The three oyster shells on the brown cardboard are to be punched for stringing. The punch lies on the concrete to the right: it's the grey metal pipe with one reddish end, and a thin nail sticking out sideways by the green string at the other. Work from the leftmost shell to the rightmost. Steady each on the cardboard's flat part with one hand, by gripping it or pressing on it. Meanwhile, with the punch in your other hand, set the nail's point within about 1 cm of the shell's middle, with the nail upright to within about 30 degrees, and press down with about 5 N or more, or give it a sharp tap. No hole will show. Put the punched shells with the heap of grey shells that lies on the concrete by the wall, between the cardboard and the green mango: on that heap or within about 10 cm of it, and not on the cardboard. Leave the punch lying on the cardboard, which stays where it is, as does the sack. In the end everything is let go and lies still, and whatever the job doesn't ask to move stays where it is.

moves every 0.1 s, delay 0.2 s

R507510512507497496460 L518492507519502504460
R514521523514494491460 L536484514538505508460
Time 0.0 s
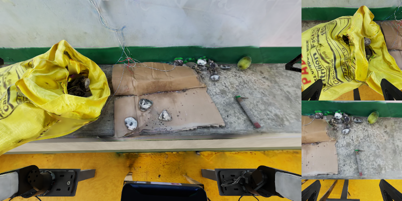C565 R601563301498589546600501502095 L399561302500587549600500500095

R517535520514493490464 L558486501547511504460
R519536516515494489484 L565479493551514499460
R519535514514495489492 L564482488548516490460
R518535512513495489500 L566488486543518485472
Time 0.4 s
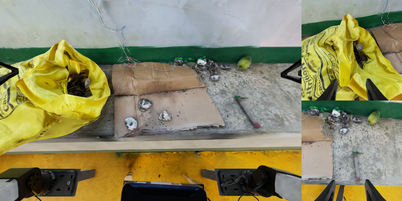C565 R603573303499588548600497506048 L411566300503576564599505489048

R519537512512495489500 L564489484538519478489
R520540511512495489500 L564489482534519473500
R519544508509496490500 L564491481527519469500
R517547506506496492500 L565494479521518467500
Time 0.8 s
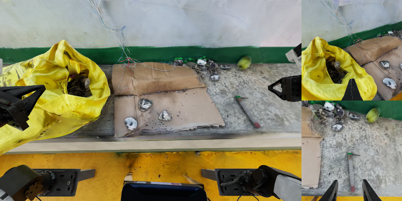C565 R607590303504585553599489510040 L434570290530544585593504464000

R513544504502497495500 L560501483512515472500
R511543501498497497500 L554506485506511476500
R506537500494498500500 L544508493501505480500
R503533498492499502500 L539513497498501484500
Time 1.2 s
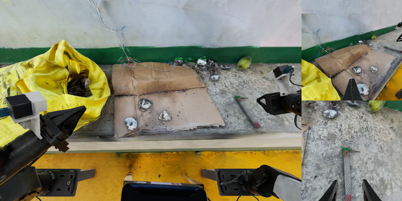C565 R612611301507585552598484513040 L460581280563520575577491437000

R500527500491499503500 L533525500496498490500
R500526500490500504500 L531535502494497495500
R500518500493500503500 L522543501494497502500
R500507502497500502500 L516545500494498507500
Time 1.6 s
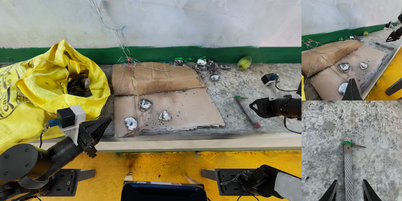C565 R612622300504590543598488516040 L473595277568524570574485434000

R501497504 L508536499495499509500
R502495505 L504529499496500510500
R501495504 L502514501498499505500
R501495504 L503503501
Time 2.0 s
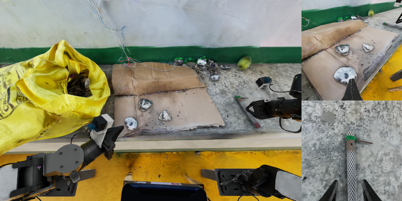C565 R612627299502593538598491516040 L477615276562542567576491435000

R501495504 L504495502
R501495504 L504493502
R501495504 L504493503
R501495504 L504492503
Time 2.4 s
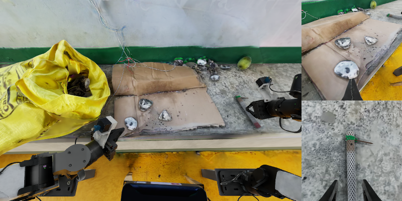C565 R612627299502593538598491516040 L477619275560546566576493435000

R501497503 L504492503502499498500
L504492503502499497500
L504492503502499497500
L504492503502499497500
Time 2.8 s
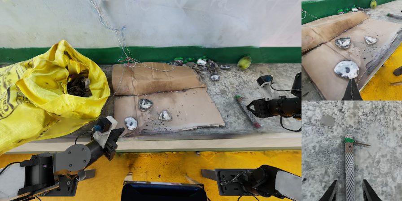C565 R612626300503592539598490516040 L477619275560546565576493435000

L503492503
L503493503
L503493502
L503494502
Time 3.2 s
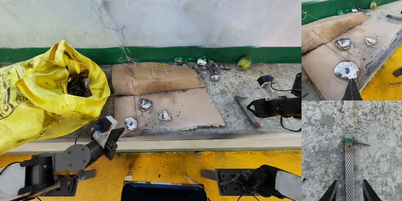C565 R613626300503592539598490516040 L477619276560545566576493435000

L503494502
L502495502
L503494502
L503495502
L502495502
L502495502
L502495502
L502495502
L502495502
R501510501496500501500 L502495502
R503519503492500503500 L502495502
R502524504490500504500 L502496501
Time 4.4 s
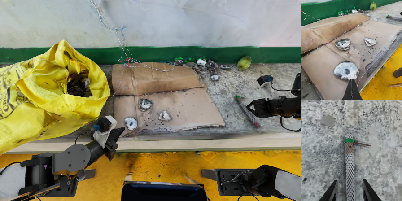C565 R612626300502592539598491516040 L477618276560545566576493436000

R501523504491499503500 L502496501
R499517503493499502500 L502497501
R499513502495499502500 L502497501
R498509500496500501500 L502497501
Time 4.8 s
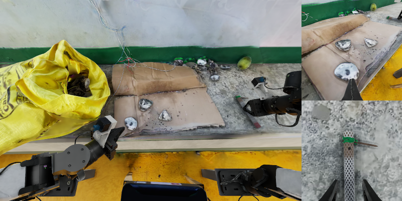C565 R613633301498596529599497517040 L477618276560544567576493436000

R498507499497500501500 L502497500
R498504499 L502497500
R498503499 L502497500
R498502499 L502498500
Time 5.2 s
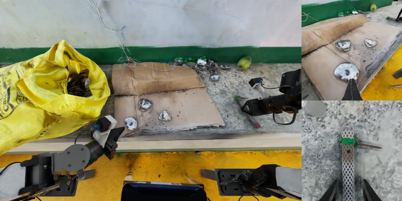C565 R613636302497597525599499517040 L477618276560544567576493436000

R498502498 L501498500
R498502498 L501498500
R498502498 L501498500
R498502498 L501498500
R498502498 L501498500
R497502499 L501498500
R497502498
R498502498
R499502498
R499502498
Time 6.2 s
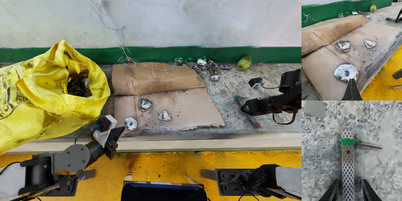C565 R613636302497597525599499517040 L478617276560543567576492436000

R498502498
R498502498
R498500498500500500460
R499498498500500500460
R499499498500500500482
R498499498500500500484
R498500499500500500484
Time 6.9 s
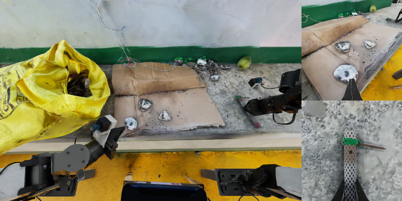C565 R613636302497597525599499517016 L478617276561543567576492436000

R498500499500500500484
R498500498
R498500499
R499500498
R499500498
hold
R498500499
R498500499
R498500499
R499500499
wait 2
R499500499
hold
R492485504509503501490
R487470509519506502490
R479457513527508505490
R475451518531507507490
R463453522531506513490
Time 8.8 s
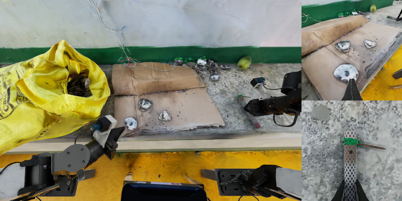C565 R612632302497594533599498514016 L478617276560543567576492436000

R452457523531504519490
R435459522529500527490
R425458521528496534490
R419458517523492538490
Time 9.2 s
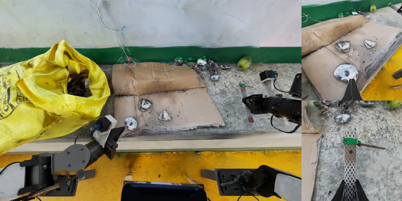C565 R600619306490580559599505510016 L478617276560543567576492436000

R417458512518489540490
R417458503512486540490
R417457495508484540490
R420458486503481539490
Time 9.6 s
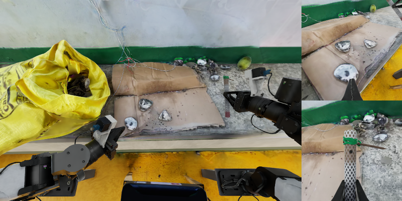C565 R575611309460560569591535522016 L478617276560543567576492436000

R421460480499479538490
R427464475495477535490
R431469471491476532490
R437471466487475529490
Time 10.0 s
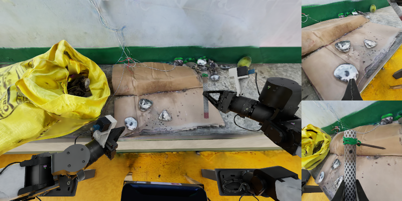C565 R550603304429540557566564538016 L478617276560543567576492436000

R440471462485475527490
R444474458483473524490
R447475455481472522490
R447480455481471517490
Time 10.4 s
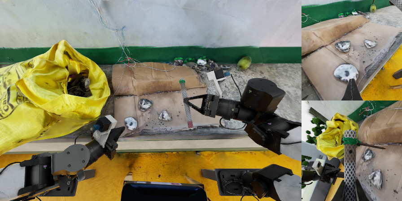C565 R529599293408526530536585537016 L478617276560543567576492436000

R445483455481470514490
R446488465487474509490
R450494473492478506490
R455499482497484503490
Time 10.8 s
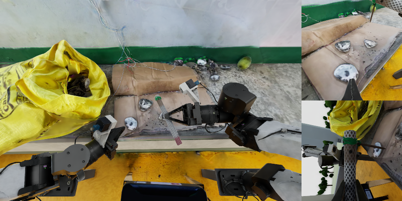C565 R514599280402518500517596522016 L478617276560543567576492436000

R458504486500487502490
R465507491501491501490 L508505503500505503500
R471508496502493501490 L516509505500509506500
R478507501502496501490 L516516508498507508500
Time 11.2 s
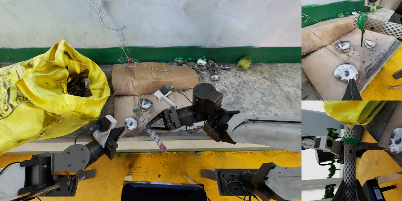C565 R497603272404516476513598514016 L478617276560544567576493436000

R483506504502497502490 L510519509497503508500
R489503503502498502490 L505513505498501505500
R493499502503499503490 L502507502
R495494500504499504490 L500503500
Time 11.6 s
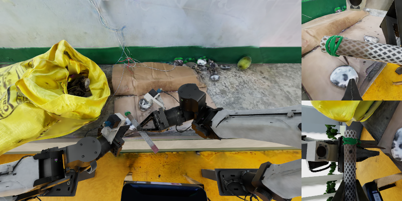C565 R491607272406518471515598512016 L482622278559550564574497433000

R495493500504499504490 L500503500
R495493500504499504490 L500503500
R495493500504499504490 L500503500
R495493500504499504490 L500503500
R495493500504499504490 L500503500
R495494500504499504490 L500503500
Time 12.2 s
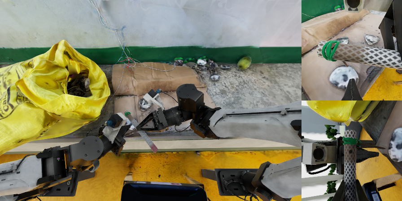C565 R491608272406518471516598512016 L482622279558550564575498433000

R497496501503500503490 L500503500
R498498501 L500502500
hold
hold
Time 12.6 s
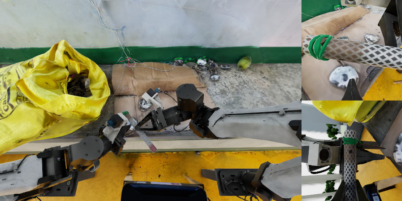C565 R490607272406516471513598515016 L482623279558551563574498433000

hold
hold
hold
hold
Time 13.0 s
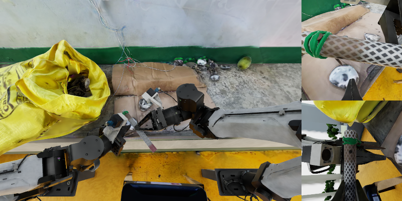C565 R490606272406516471512598515016 L482623279558551563574498433000

R499503500499500499490 L500506503499499502500
R498505499 L500512505498499504500
R497508499498499498490 L501515504497499505500
R498510500498500497490 L501514502498500504500
R498511502498500497490 L501512500498500504500
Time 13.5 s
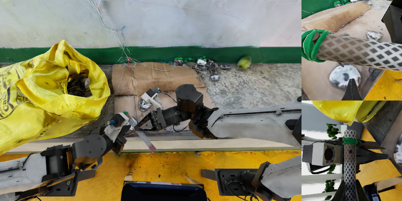C565 R489607271406516470512598515016 L482626280556554563575499433000

R499513501497500497490 L501512500498500504500
R499516501497500496490 L499510499498500504500
R500518501496500496490 L495510497498500504500
R499516502497500496490 L491512495497500505500
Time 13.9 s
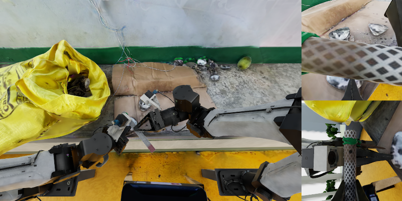C565 R489610272406517470514598513016 L482629280554558561575501433000

R499516502497500496490 L489516493496501507500
R504524499493502491490 L487519492496501508500
R509532495488503486490 L485522491495501509500
R516544491483505480490 L482525490494501511500
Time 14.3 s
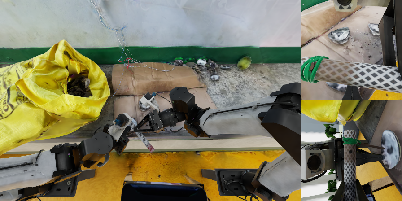C565 R488616272407520469518598510016 L482630280554558561574501433000

R522560487477506473490 L479529488493501513500
R525565484475506471490 L477532487492501514500
R528570482473507469490 L475535485492501515500
R529571481472507468490 L473536484491501516500
R531573480471507467490 L472538484491501517500
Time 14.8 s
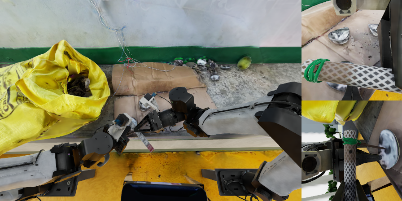C565 R488616272407521469519598509016 L482630280554558561574501433000

R529568481473507469490 L474536484491501516500
R527564483474506471490 L475534485492501515500
R518545488482504480490 L480527488494501512500
R510526493489502488490 L485520491495500509500
R506512496495501495490 L489515494497500506500
R501497499501499501490 L492510496498500504500
R504490499502500502490 L495505497499500502500
R507482500503501503490 L498500499500500500500
R513477506504504504490 L498487499502500496500
R518472512505506505490 L498473499504500491500
R524478526505510505490 L500467505505498490500
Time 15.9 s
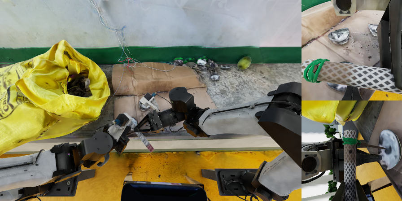C565 R488615272407520469518598510016 L483629280554557561574501433000

R529486540504514504490 L502471510504497491500
R529496544502515502490 L507488525502494497500
R527500541500514500490 L515495537500492499500
R518504530499510500490 L521503545499491501500
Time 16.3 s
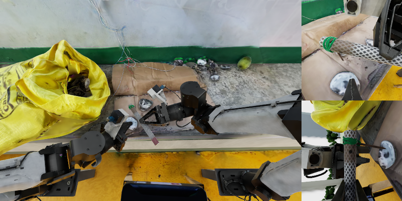C565 R494610281404517480515598512016 L484620283558549565576497435000

R511509523498507498490 L522508546499492502500
R504514515497504498490 L517511536499494502500
R500515513497503497490 L512512527499496502500
R500511510498502498490 L508513514498498502500
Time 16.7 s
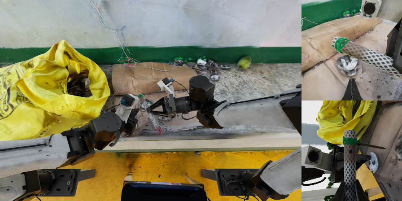C565 R499611290402517489516598511016 L490622297551550570582497443000

R502505508 L506514509498499502500
R503502507 L503510504
R503502506 L501506501
R503502506
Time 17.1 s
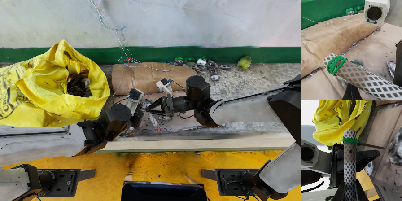C565 R498614291402518488517598509016 L493626303547553570583499445000

R504502505
R504503505
R504503505
R504503505
R504503505
R504503505
R504503504
R502503502
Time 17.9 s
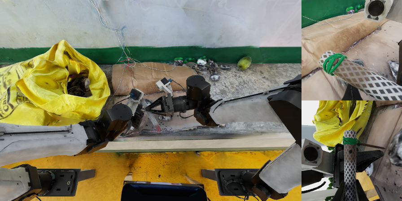C565 R498614292402518489517598509016 L493627303547553570583499445000

R501502501
R501502500
R501502500
hold
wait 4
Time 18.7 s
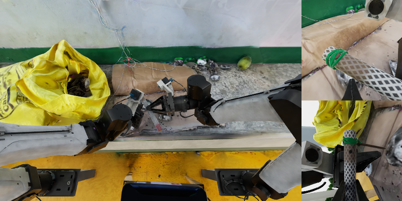C565 R499614292402518490517598509016 L493627303547553570583499445000

hold
hold
hold
R500501502500501500490 L499506501499499502500
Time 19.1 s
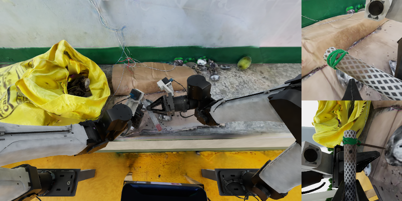C565 R499615293402519490518598508016 L493627303547553570583499445000

R501503505 L499511501498499503500
R500505505499501500490 L499515501498499504500
R500506504 L498515501498499504500
R498505503499500500490 L498514501498499504500
R497503503499500500490 L499512501498499503500
